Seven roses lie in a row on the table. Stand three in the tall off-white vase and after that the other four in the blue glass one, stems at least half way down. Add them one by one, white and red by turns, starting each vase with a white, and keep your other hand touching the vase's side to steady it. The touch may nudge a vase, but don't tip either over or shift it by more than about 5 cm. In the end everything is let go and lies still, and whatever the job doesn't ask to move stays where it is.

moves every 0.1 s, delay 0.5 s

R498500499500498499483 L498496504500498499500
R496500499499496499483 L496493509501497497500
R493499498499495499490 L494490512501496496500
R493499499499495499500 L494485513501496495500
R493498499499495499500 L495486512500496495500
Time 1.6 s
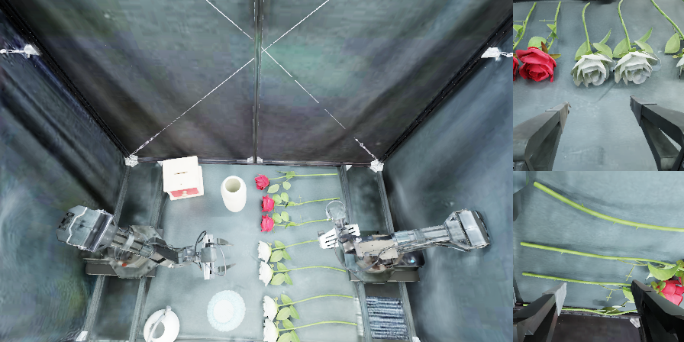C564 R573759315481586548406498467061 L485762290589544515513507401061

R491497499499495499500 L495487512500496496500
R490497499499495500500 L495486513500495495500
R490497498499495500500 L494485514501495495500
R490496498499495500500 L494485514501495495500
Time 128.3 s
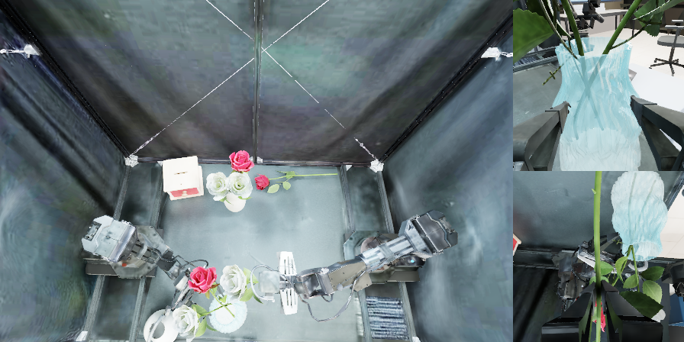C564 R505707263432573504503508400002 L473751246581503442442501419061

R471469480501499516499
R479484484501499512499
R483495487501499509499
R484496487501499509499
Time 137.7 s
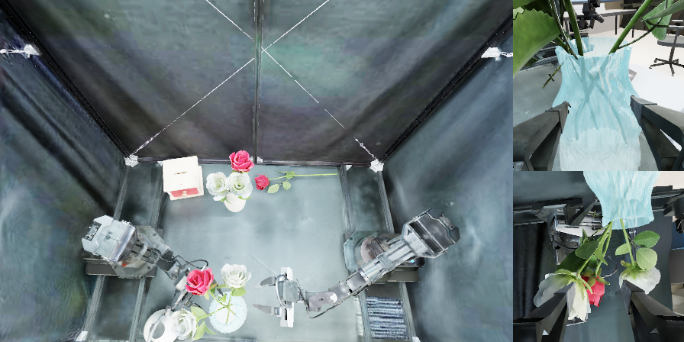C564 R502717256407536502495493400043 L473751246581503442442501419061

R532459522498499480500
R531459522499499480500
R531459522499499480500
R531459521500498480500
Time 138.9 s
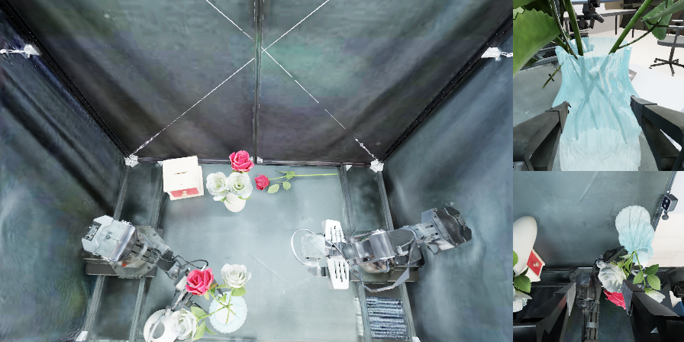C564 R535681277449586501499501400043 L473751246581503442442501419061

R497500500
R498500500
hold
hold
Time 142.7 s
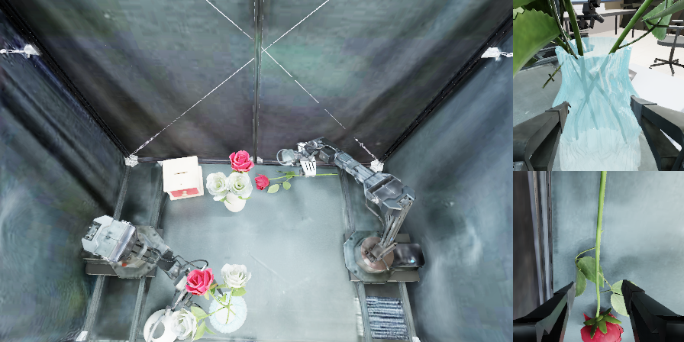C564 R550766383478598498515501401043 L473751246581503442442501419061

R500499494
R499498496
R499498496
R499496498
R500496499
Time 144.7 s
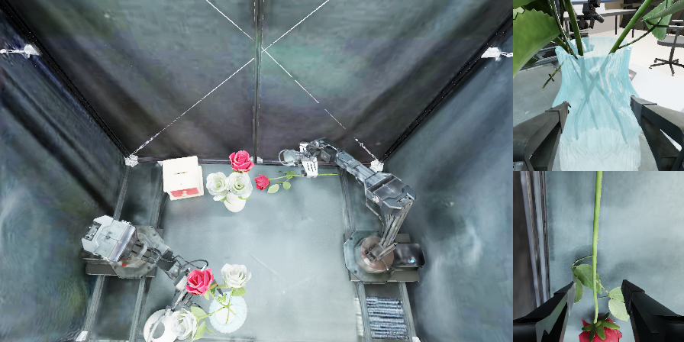C564 R551766382479598496514499401043 L473751246581503442442501419061

R487507501501500495500
R486507502501500494500
R484508501501500494500
R483509500501500494500
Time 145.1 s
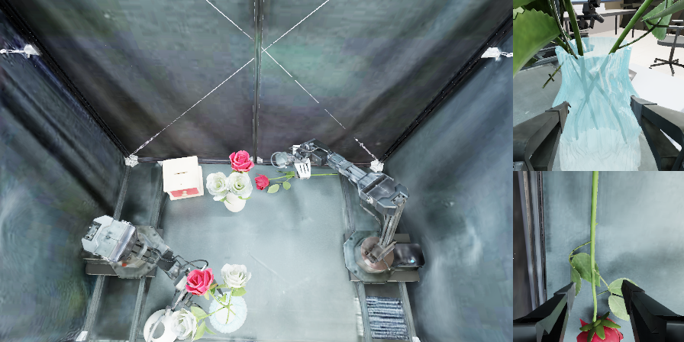C564 R546768380486599498514500401043 L473751246581503442442501419061

R484508501501500494500
R484508501501500493500
R487506502501500494500
R489510502501499495500
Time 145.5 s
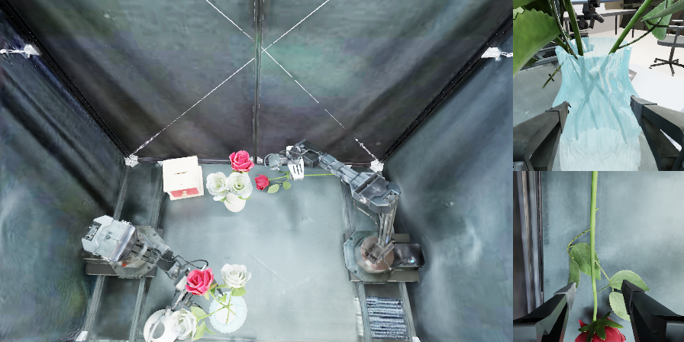C564 R541769380492600498514499401043 L473751246581503442442501419061

R491514502501499495500
R493518503501500494500
R492518502501500494500
R491517502502500494500
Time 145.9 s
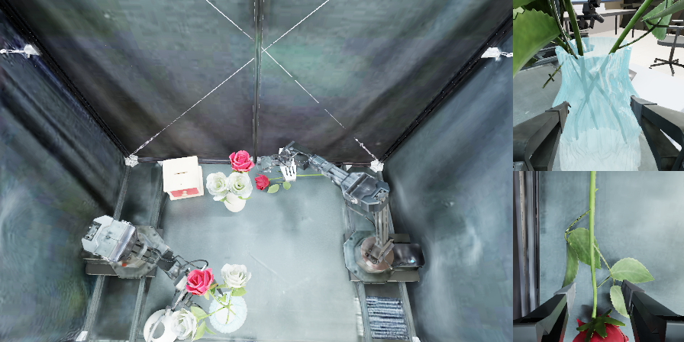C564 R535771379500600499514499401043 L473751246581503442442501419061

R491517502501500494500
R494511502501500495500
R497507503501500497484
R499503503501500499484
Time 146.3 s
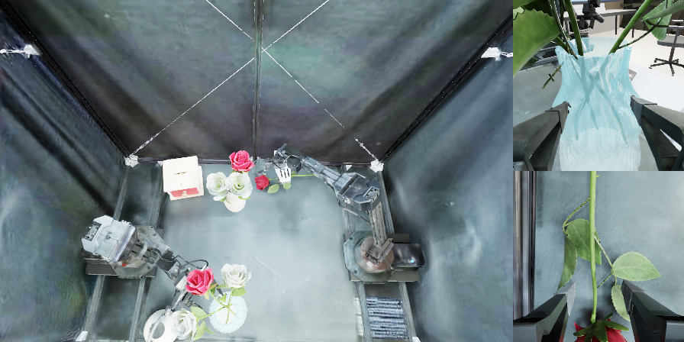C564 R533775379506600500515499401043 L473751246581503442442501419061

R499502503501500500491
R500502504
R499502503
R499502502
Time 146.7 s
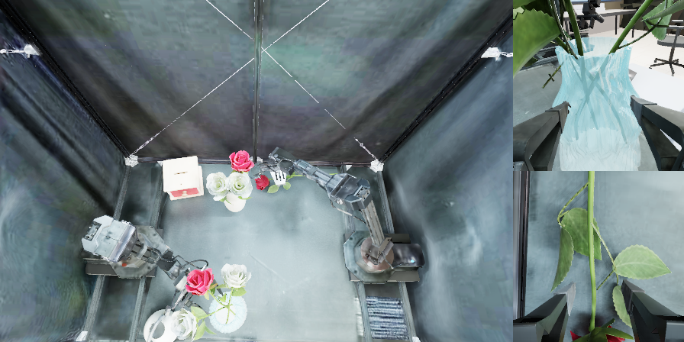C564 R530780378512599500515499401040 L473751246581503442442501419061

R500501502500501500472
R500501501500501500472
R500501501500500500485
hold
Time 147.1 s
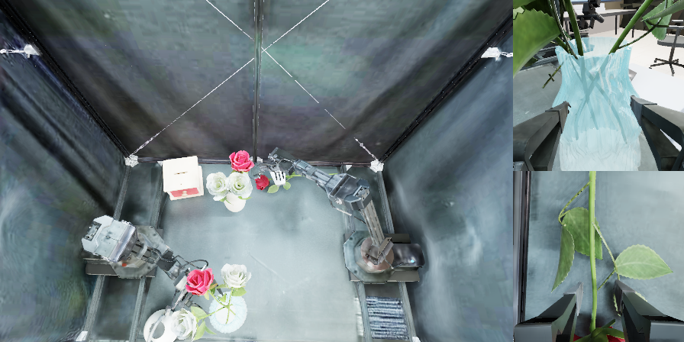C564 R530780379513599501515499401028 L473751246581503442442501419061

hold
hold
hold
R500486500500501501499
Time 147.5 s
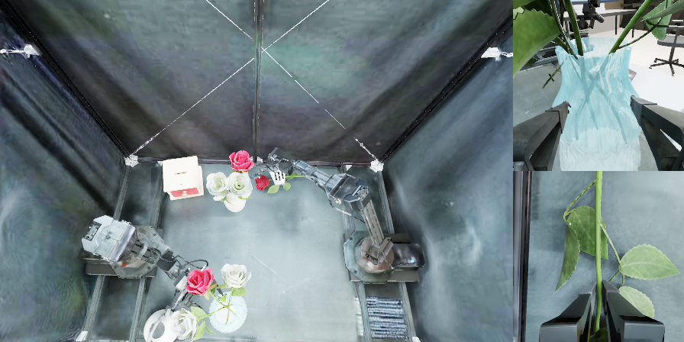C564 R530780379513599501514499401003 L473751246581503442442501419061

R499473500500502502499
R500453500501504503499
R499435501502504504499
R500428500503508508499
R501429496503511510499
R501443491504514512499
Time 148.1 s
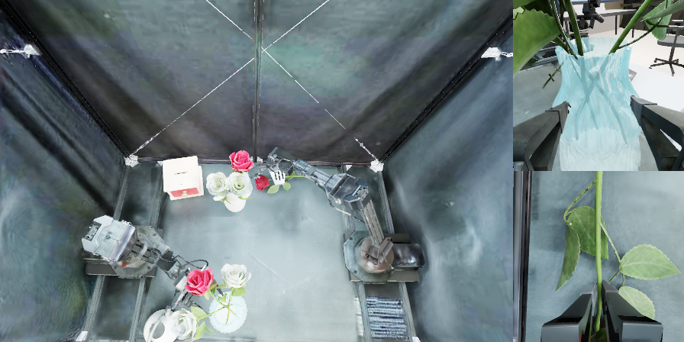C564 R530779379513599501514499401002 L473751246581503442442501419061

R501456487505517514499
R502469483504517514499
R502475481503517514499
R502481482503513512499
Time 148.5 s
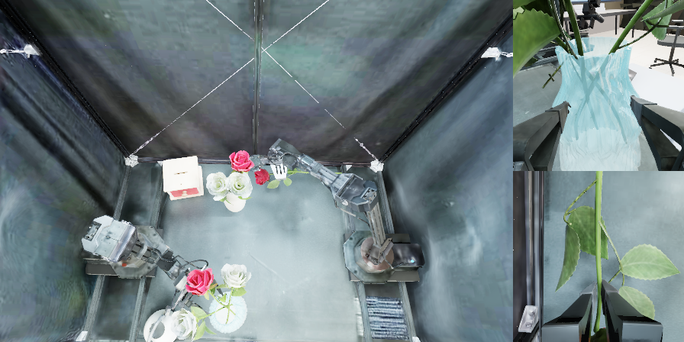C564 R529761378508600501508500400002 L473751246581503442442501419061

R502486483502509508499
R502490482501507506499
R500491481501506506499
R500492483502505505499
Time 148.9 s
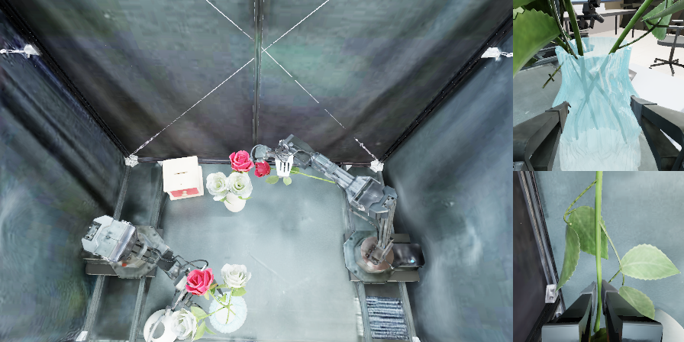C564 R529748374494600505488505401002 L473751246581503442442501419061

R500495482501503503499
R501496482
R501499481
R501499480500501501499
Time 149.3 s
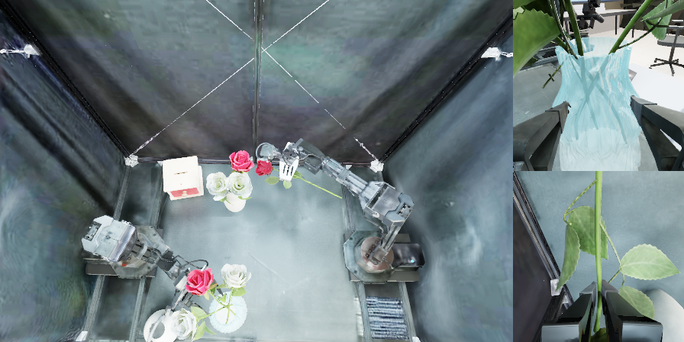C564 R530743369485598509475505403002 L473751246581503442442501419061

R501498480
R501499480
R502500480
R501499484
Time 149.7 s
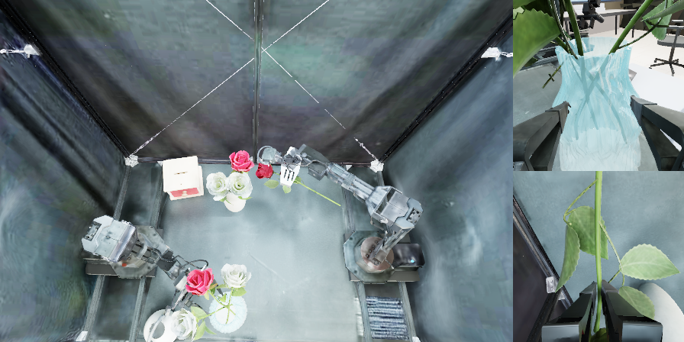C564 R530742363482598510471505404002 L473751246581503442442501419061

R502500484501501501499
R502500483
R502499481
R501500480
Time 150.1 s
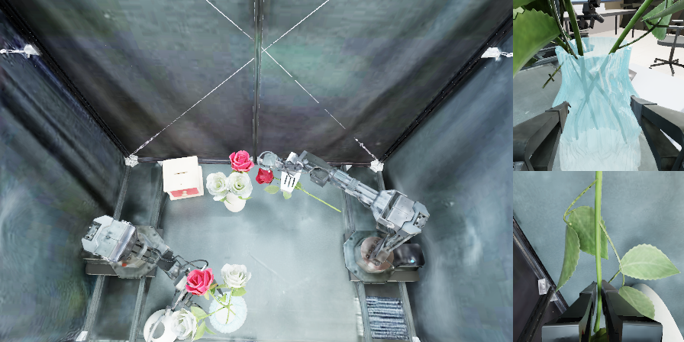C564 R531741356481598511470505405002 L473751246581503442442501419061

R502501480
R502501481500501500499
R502501482
R501500484
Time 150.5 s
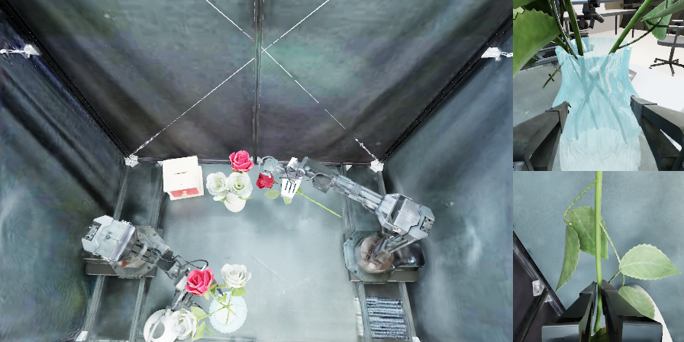C564 R531741351481597512469505405002 L473751246581503442442501419061

R502501484
R502502483
R502502482500501501499
R502501482
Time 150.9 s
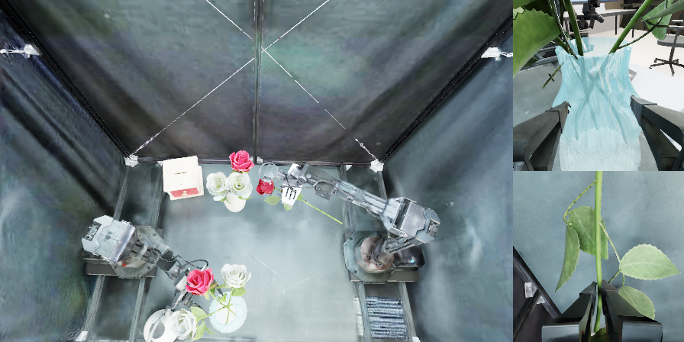C564 R531741345480597512468505405002 L473751246581503442442501419061

R502502481
R503503481
R502502481
R502503485
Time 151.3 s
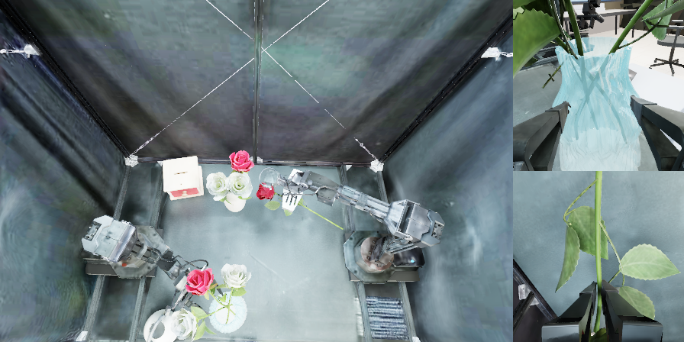C564 R531741340480597512468505405002 L473751246581503442442501419061

R502503484
R502503483
R502502481500501500499
R502502481
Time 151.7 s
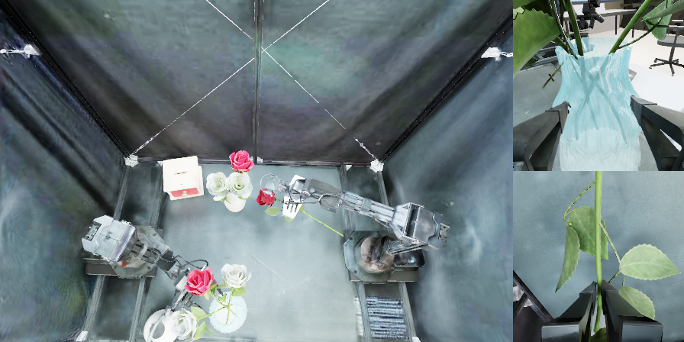C564 R531741334479597512467504406002 L473751246581503442442501419061

R502503482
R502503482
R503503482501500500499
R503503485
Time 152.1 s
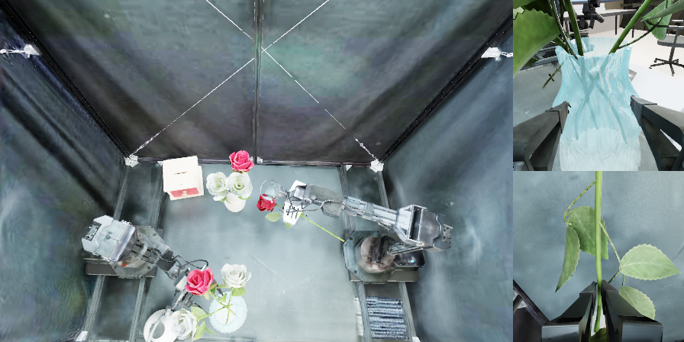C564 R532741329479597512467504406002 L473751246581503442442501419061

R503503485
R502503484
R502503482500500500499
R503504483
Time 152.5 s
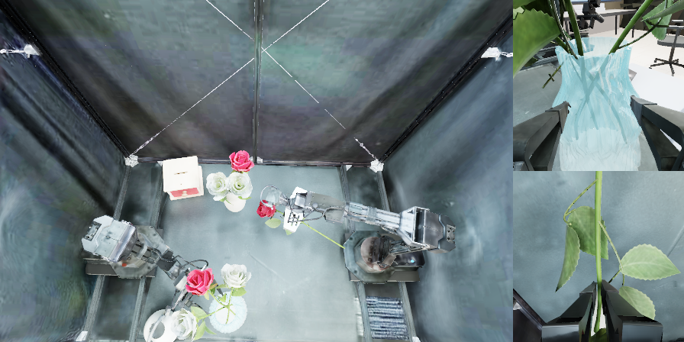C564 R532740322479597512466504406002 L473751246581503442442501419061

R503504483
R503504483501501500499
R503504482
R503504485
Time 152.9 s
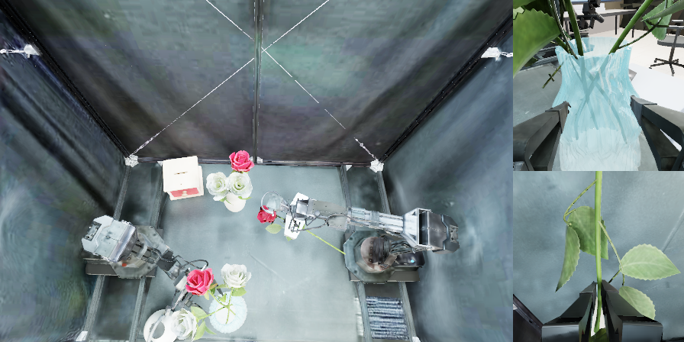C564 R532740317478597513466504406002 L473751246581503442442501419061

R502504485
R503504485
R503504483
R503504483
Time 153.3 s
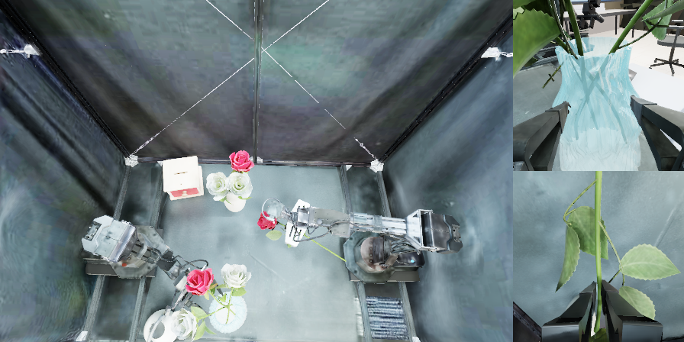C564 R532740312477597513464504407002 L473751246581503442442501419061

R503504483500501499499
R504504483
R504504483
R503504486
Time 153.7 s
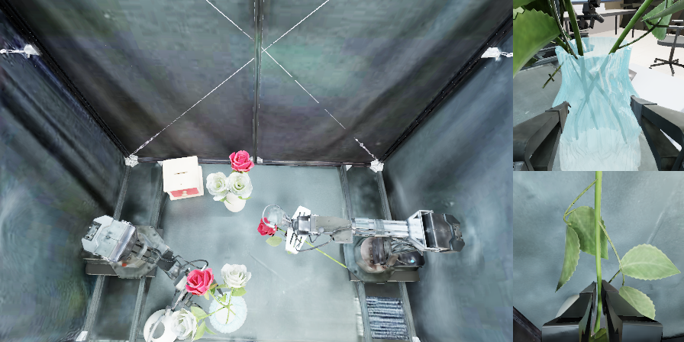C564 R532740306477596513464504407002 L473751246581503442442501419061

R504503486501500500499
R504503487502501500499
R503502487502502501499
R503503488
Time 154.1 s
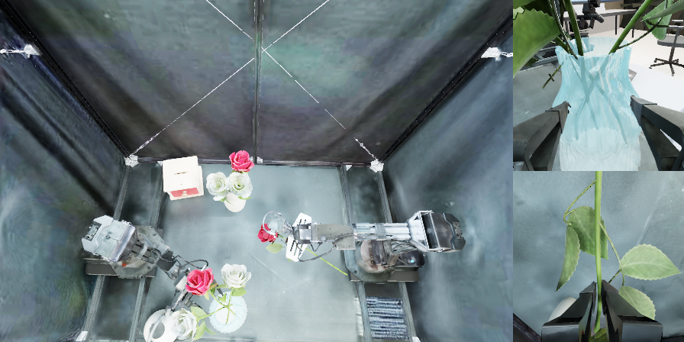C564 R533740300477596513463503407002 L473751246581503442442501419061

R503503490501501500499
R503503491
R503503492501501500499
R503503492
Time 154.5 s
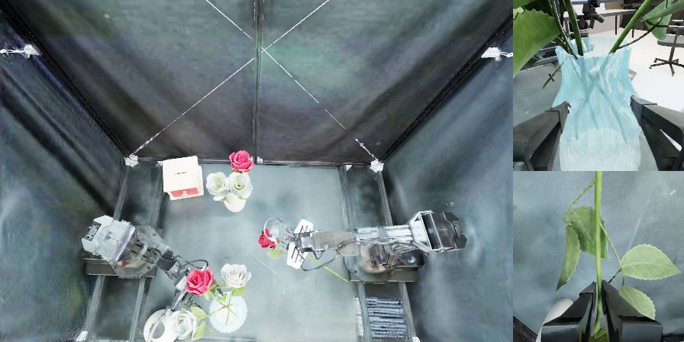C564 R533740295476596514462504408002 L473751246581503442442501419061

R503504494502501500499
R502504494
R502503495
R503503495501501499499
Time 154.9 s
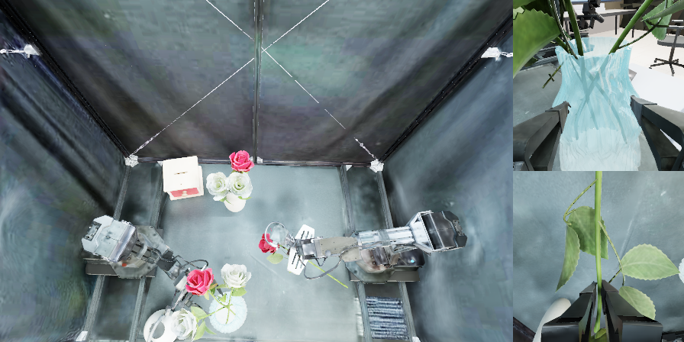C564 R533740291475596514460503408002 L473751246581503442442501419061

R502503497
R501498494502506504499
R501493490504512509499
R502494491503508507499
